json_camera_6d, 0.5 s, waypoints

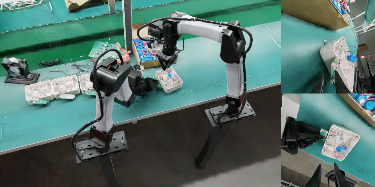R 119 -125 1145, -5 66 75, 67 -54 52, 23. L 71 -52 1226, 67 -27 69, 61 -33 -72, 20. Camera 1004, 0 -57 -82
{"right": {"position": [0.119, -0.125, 1.145], "rotation": [-0.743, -0.526, 0.415, 0.668, -0.536, 0.517], "gripper": 0.023}, "left": {"position": [0.071, -0.052, 1.226], "rotation": [-0.424, -0.903, 0.060, 0.609, -0.334, -0.720], "gripper": 0.020}}

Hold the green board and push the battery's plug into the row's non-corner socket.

{"right": {"position": [0.119, -0.125, 1.144], "rotation": [-0.739, -0.530, 0.415, 0.671, -0.531, 0.517], "gripper": 0.022}, "left": {"position": [0.075, -0.052, 1.222], "rotation": [-0.424, -0.904, 0.057, 0.608, -0.331, -0.722], "gripper": 0.020}}
